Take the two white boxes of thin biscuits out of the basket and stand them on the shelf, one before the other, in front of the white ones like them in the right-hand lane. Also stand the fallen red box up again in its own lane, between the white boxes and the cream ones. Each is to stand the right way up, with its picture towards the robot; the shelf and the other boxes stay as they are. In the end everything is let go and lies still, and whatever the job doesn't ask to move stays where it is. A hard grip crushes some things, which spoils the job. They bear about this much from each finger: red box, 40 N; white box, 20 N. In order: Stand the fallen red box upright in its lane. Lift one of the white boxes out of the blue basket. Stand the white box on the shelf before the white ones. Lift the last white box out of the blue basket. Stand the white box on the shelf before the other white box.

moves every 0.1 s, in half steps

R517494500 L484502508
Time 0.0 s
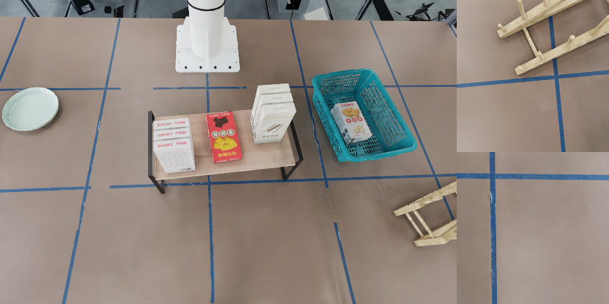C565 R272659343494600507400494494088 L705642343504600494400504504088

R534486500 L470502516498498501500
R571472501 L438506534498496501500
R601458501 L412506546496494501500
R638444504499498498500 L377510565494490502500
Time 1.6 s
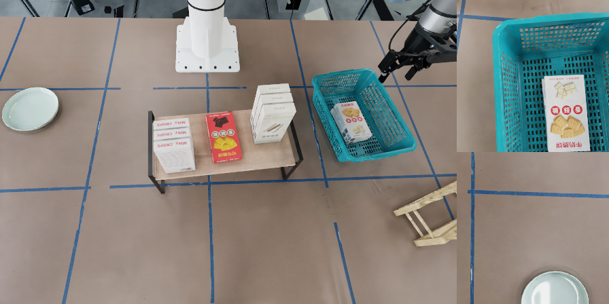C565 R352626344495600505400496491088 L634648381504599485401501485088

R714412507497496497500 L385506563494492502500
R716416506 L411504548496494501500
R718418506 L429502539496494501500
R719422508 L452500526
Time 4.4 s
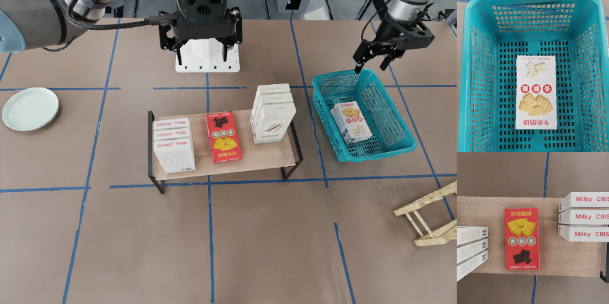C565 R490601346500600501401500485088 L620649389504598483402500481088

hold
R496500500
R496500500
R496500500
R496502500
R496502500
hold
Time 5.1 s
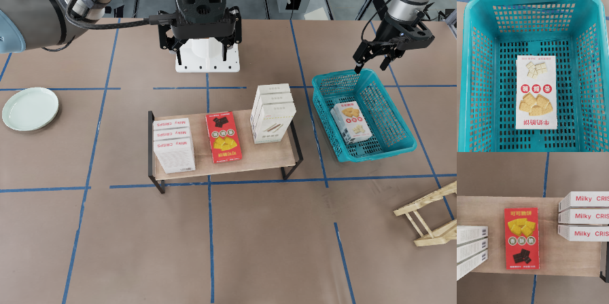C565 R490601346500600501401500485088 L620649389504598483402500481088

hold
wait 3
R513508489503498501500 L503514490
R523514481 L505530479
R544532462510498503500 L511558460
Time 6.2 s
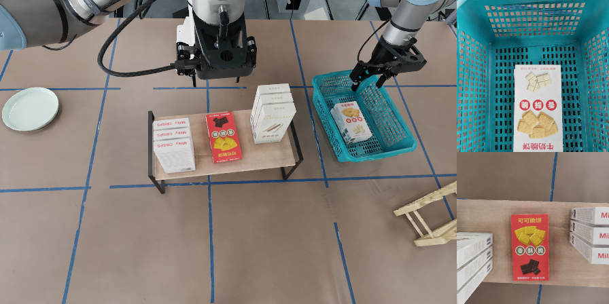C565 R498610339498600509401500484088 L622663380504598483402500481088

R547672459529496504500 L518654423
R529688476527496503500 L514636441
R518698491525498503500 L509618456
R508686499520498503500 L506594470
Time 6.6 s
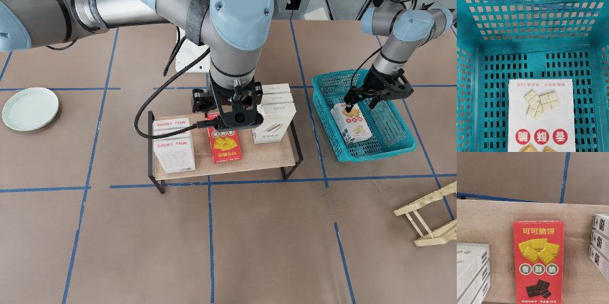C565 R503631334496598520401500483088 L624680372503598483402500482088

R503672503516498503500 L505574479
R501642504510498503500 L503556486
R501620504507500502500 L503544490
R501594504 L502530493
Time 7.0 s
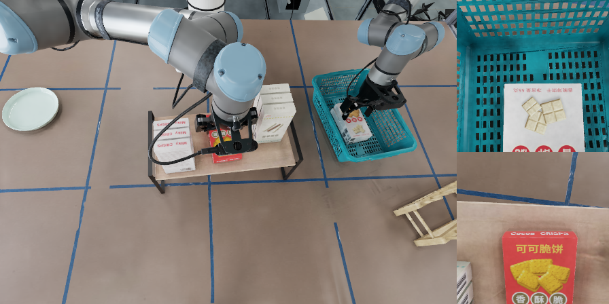C565 R503649334495597525402500483088 L624688370503598483402500482088

R501574504 L500518496
R502558506 L499510498
R502546506 L499506498
R502532506
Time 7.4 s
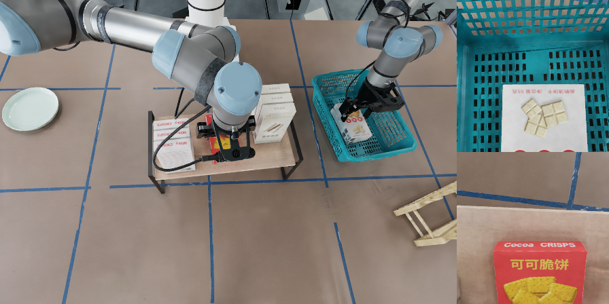C565 R503657334495597526401500483088 L624690370503598483402500482088

R501522504
R501514504
R501508504
R501506504
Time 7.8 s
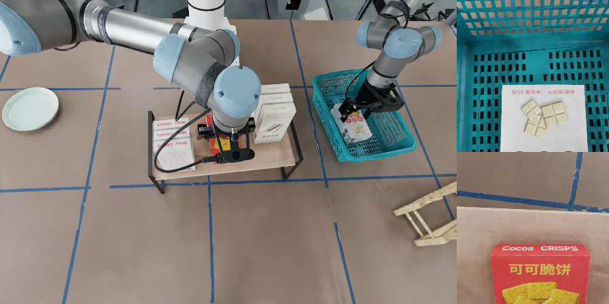C565 R503658334495597526401500483088 L624690370503598483402500482088

R501504504
R501504502
hold
hold
hold
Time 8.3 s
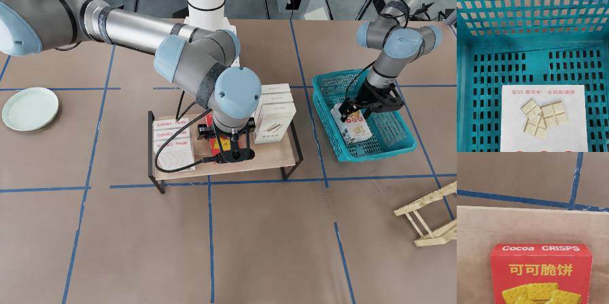C565 R503659335495596526401500483088 L624690370503598483402500482088

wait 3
R499500503
R499502503 L501500502
R500504504
R500504504
R500504504
R500504504 L501502502
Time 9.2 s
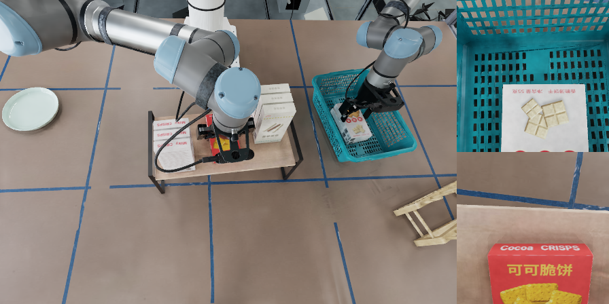C565 R503660335495596526401500483088 L625690370504598483402500482088

R499506503 L500502500
R501506502 L500504500
R501506502 L500506500
R500506500 L500508500
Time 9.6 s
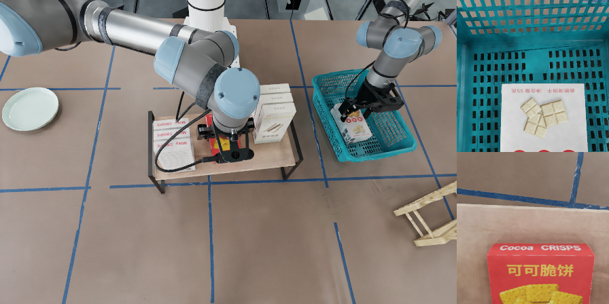C565 R503660335495597526401500483088 L624690370503598483402500482088

R500508500 L500508500
R500510500 L500508500
R500510500 L499508498
R500508500 L499508498
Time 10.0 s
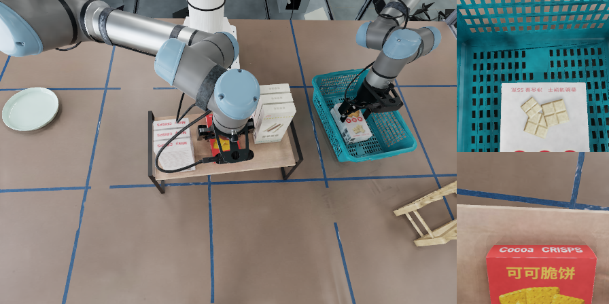C565 R503661335495597526401500483088 L624691370503598483402500482088

R500506500 L499506498
R498504501 L500504500
hold
hold
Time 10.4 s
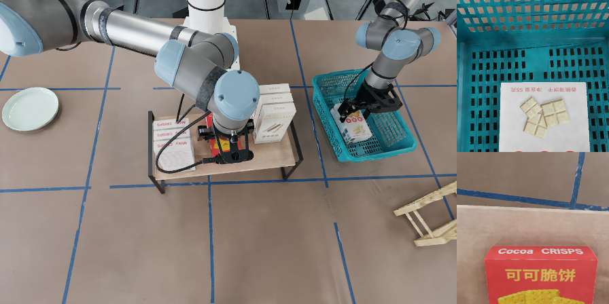C565 R503662335495597526401500483088 L624691370503598483402500482088

hold
hold
hold
hold
R502498499499498498488 L499500498500502500488
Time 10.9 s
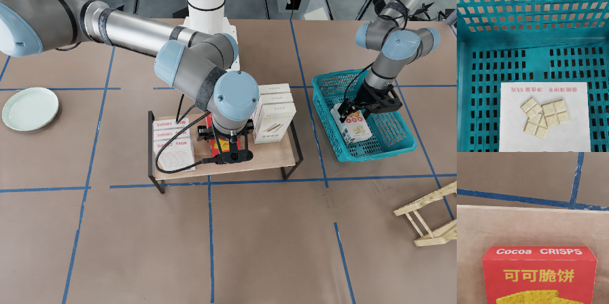C565 R502662335495596526401500483088 L624692370503598483402500482088

R502498499499498498488 L500498500500502500488
R502498499499498498488 L500498500500502500488
R500498500
R500490500 L502488499500500500495
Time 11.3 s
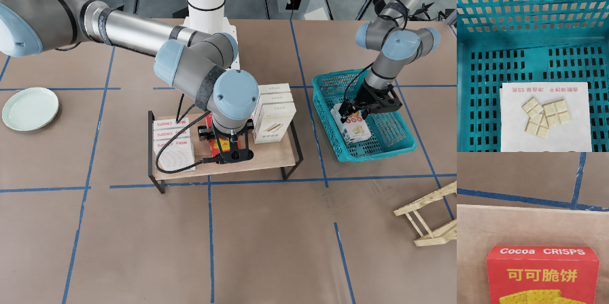C565 R503662335496597525402500482076 L624692370503598483402500483076

R500484500 L502480499
R500466500 L502456499
R499452498 L500436500
R499442498 L500412500
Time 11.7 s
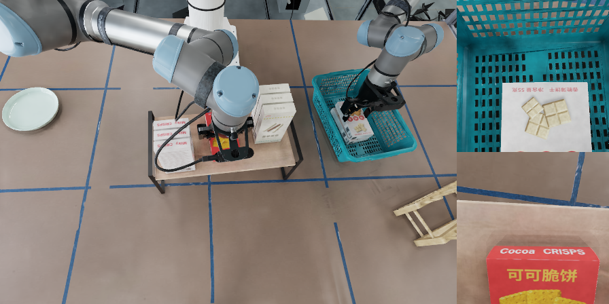C565 R502659336496597526402500482076 L624687370503598483402500483076

R501434497 L500394500
R501442497 L500390500
R501452497 L501390502
R503466497 L501408502
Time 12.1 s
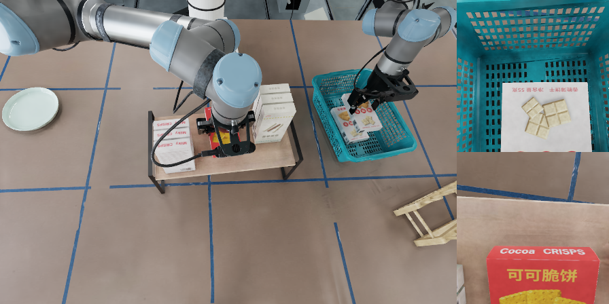C565 R502653336496597526402500482076 L624675370503598483402500483076

R503478497 L501424502
R503486497 L501448502
R501490497 L501468502
R501492497 L501482502
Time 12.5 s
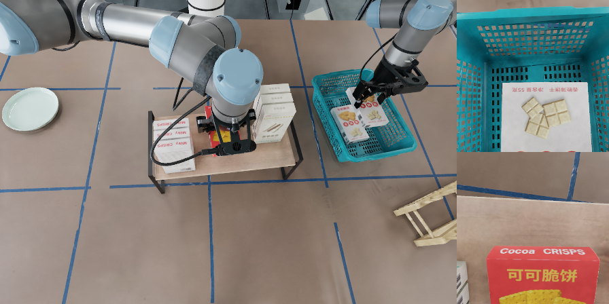C565 R503651336496597526402500482076 L624667370503598483402500483076

R501494497 L500492500
R501496497
hold
hold
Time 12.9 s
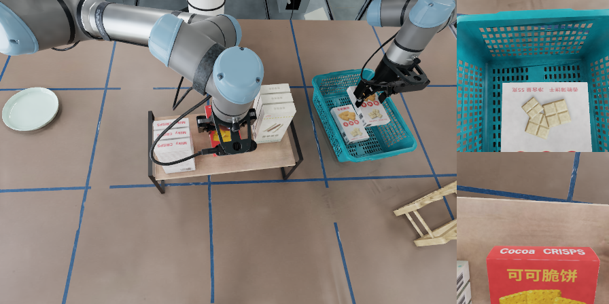C565 R503650335496597525402501482076 L625666370503598483402500482076

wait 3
R499502498489502500500
R499500498478502500500
R500498496456502495500
R501498497438502493500
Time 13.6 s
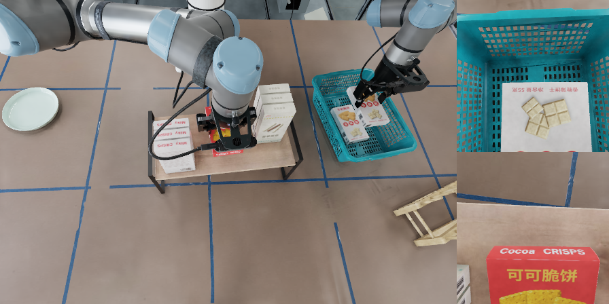C565 R503650335496599517401499483076 L624667370503598483402500482076

R500490496415502489500
R502484493396502486500
R504474492384504482500
R504466492375504481500
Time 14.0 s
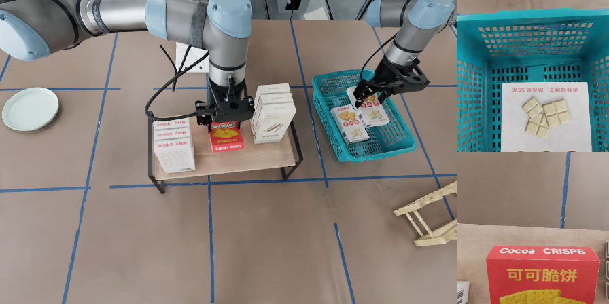C565 R503649333500597477401497484076 L624667370503598483402500482076

R504460492372504478500
R504456494369504476500
R503462497376502478500
R500468500385502477500
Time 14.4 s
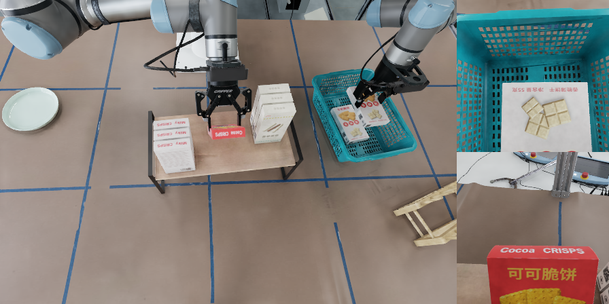C565 R504646331507571430401497486076 L624667370503598483402500482076

R498478505403502481500
R496486506417502484500
R495494508436502490500
R494498507450500491500
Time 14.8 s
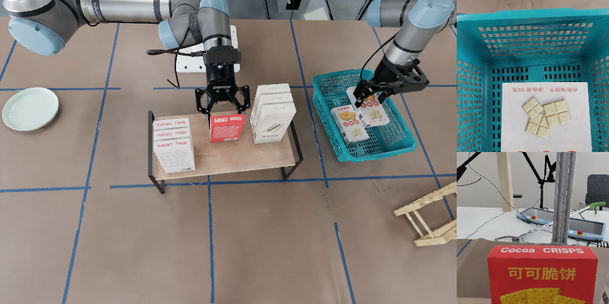C565 R504643331511540409401500488076 L624667370503598483402500482076

R494502507464500494500
R495504504473500495500
R495504504482500498500
R497504503489500498500
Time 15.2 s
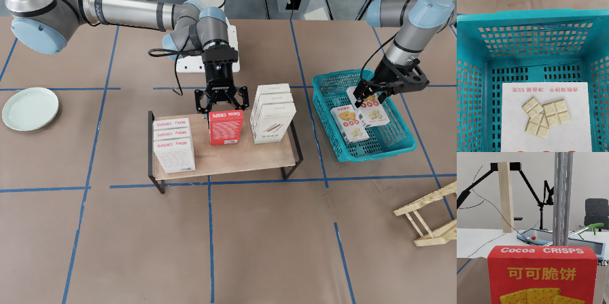C565 R504643331512528405401500488076 L624667370503598483402500482076

R497504503494500500500
R499504503
R499504503
R499504503
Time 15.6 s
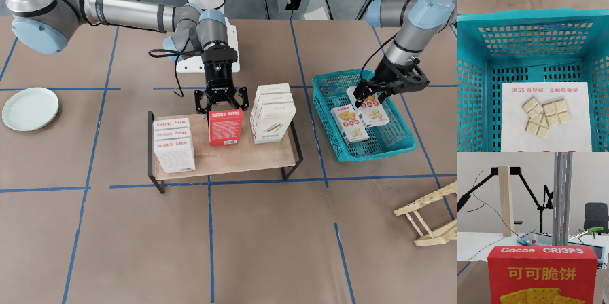C565 R503643331512526404401500488076 L624667370503598483402500482076

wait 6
R500500500
R500502500
R500502500
R500504500
R501506502
R501508502
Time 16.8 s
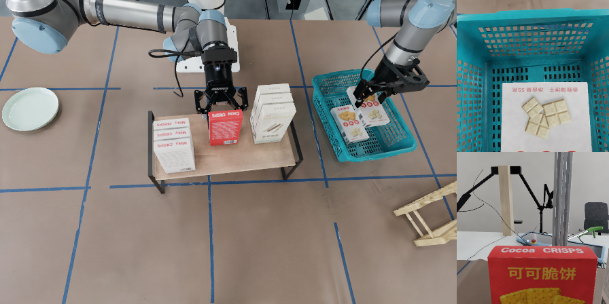C565 R503644331512526404401500488076 L624667370503598483402500482076

R501510502
R500510500
R500500500
R500500500
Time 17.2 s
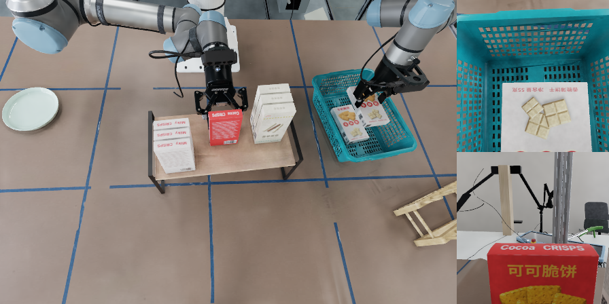C565 R503645332512526404401500488076 L624667370503598483402500482076

hold
hold
R500498500500500500512
R500498500500500500512
R500498500500500500512
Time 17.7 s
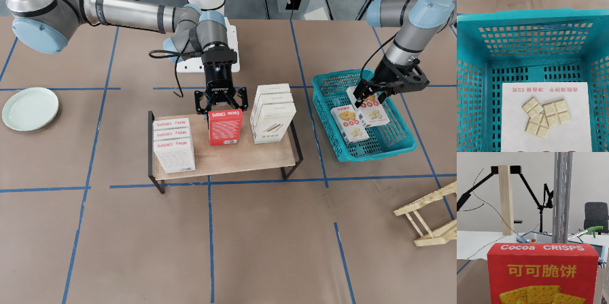C565 R503645332512526404401500488076 L624667370503598483402500482076

R500498500500500500512
hold
hold
hold
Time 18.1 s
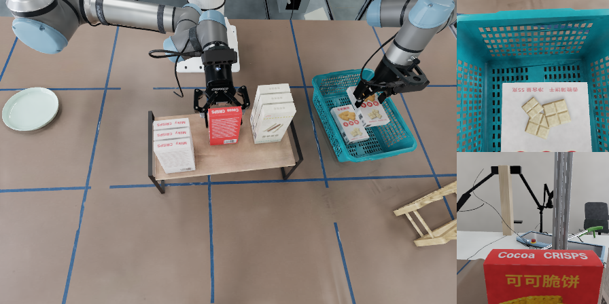C565 R503644332512526404401500488087 L624667370503598483402500482076

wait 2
L500482500500496504500
L500464500497492510500
L498428501496482517500
L496396500492474524500
L487358499492462535500
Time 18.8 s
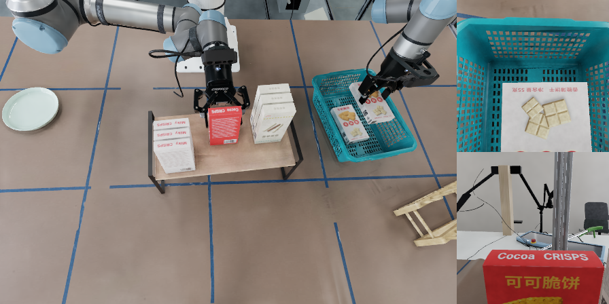C565 R503644332512526404401500488087 L624660370499598481403494476076

L478328498492452546500
L453310494493442556500
L431300494497434565500
R499494513511500500500 L398308491502430574500
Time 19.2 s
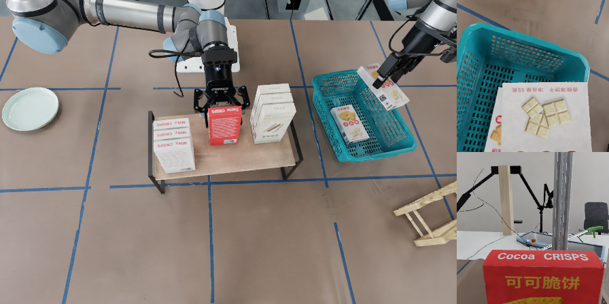C565 R503644332512526404401500488087 L620638369482595476415473455076

R497486527520500503500 L374318490507426581500
R495464543542500503500 L345340486513426585500
R492446552559500508500 L325360484516428588500
R492412548581500510500 L309384482519432589500
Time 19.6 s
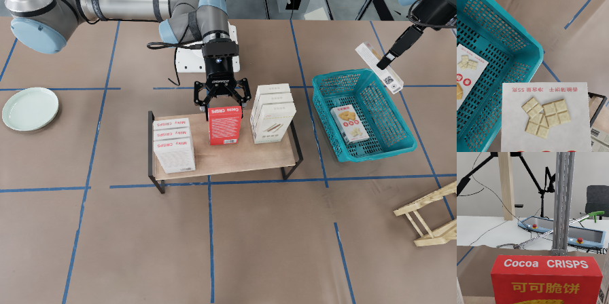C565 R504641336512540409401500487087 L602618367458586470447450432076

R490384536597500513500 L299400482521434590500
R490356530609510506500 L292416480523436590500
R485338527616518501500 L287422480526438591500
R480334527608542487500 L285428478526440591500
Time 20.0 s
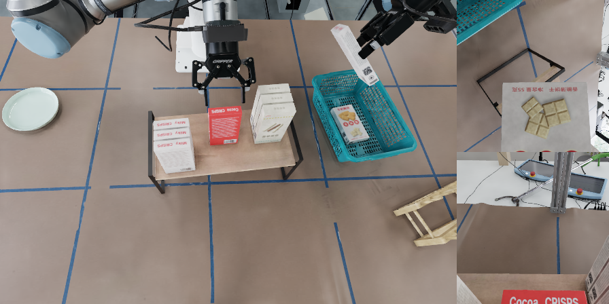C565 R503627338507575435401501490087 L577608364439569462488444418076

R476336526596566477500 L282432477528442592500
R475338529581586470500 L281442473529446589500
R475344529571600467500 L280450472529450589500
R471338537563610470500 L280462465532458586500
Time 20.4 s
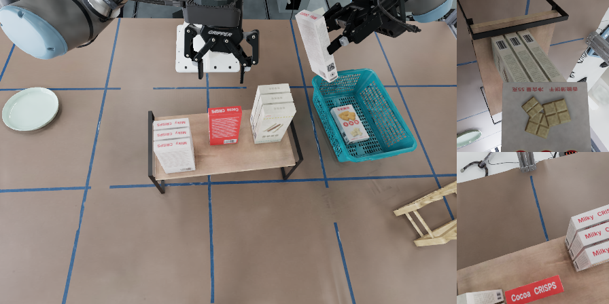C565 R500608341501594465403510524087 L551601361427549453526457414076

R469332544560614471500 L282476460534464584500
R470334552552606478500 L297490461533472575500
R473338559545596483500 L314498461530480568500
R504364561537578490500 L345504468525486555500
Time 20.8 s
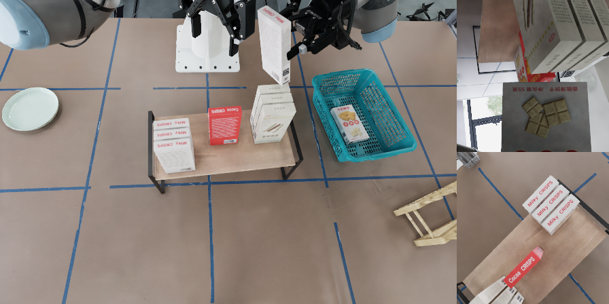C565 R496588347500599487425508565087 L526599356420530448548480415076

R534388562528564494500 L370506472519490546500
R575424557520546497500 L400506478515492535500
R609452551515534499500 L421504483512494527500
R616474542510522498500 L441504486510496520500
